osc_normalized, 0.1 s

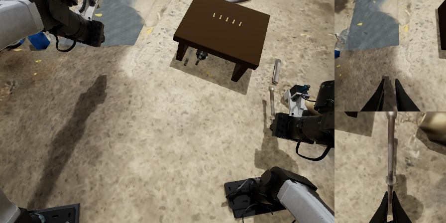R 170 -393 266, 31 -11 -94, -34 -94 0, 11. L 518 125 319, 52 -23 -82, -41 -91 0, 23. Camera 58 -2 745, 38 -12 -92, -14 -99 7

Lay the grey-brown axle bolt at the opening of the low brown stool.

[0.007, 0.021, -0.001, 0.009, -0.006, -0.082, 1.00, 0.000, 0.000, 0.000, 0.000, 0.000, 0.000, 0.49]
